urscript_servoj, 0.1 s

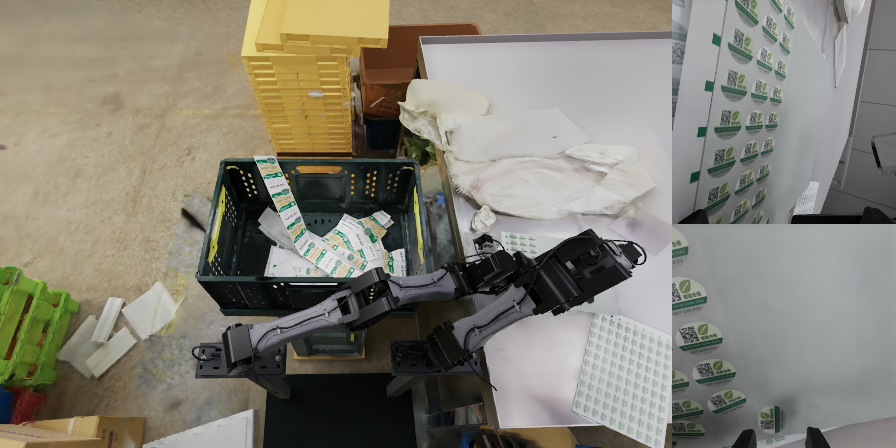R joints -66 116 74 -43 1 -46, 153 -568 40, 3 -5 -100, -35 -94 4, 28. L joints -73 172 147 2 -1 -90, 216 -489 51, 27 -87 -41, 11 -39 91, 80. Camera -158 1 1008, 48 0 -88, -1 -100 -1
servoj([-1.1551, 2.0269, 1.2834, -0.7581, 0.0114, -0.8064]) # right
rq_move(178) # right
servoj([-1.2784, 3.0036, 2.5620, 0.0330, -0.0180, -1.5732]) # left
rq_move(33) # left

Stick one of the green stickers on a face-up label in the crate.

servoj([-1.1624, 2.0458, 1.2829, -0.7625, 0.0135, -0.8217]) # right
servoj([-1.2765, 3.0171, 2.5631, 0.0223, -0.0050, -1.5766]) # left
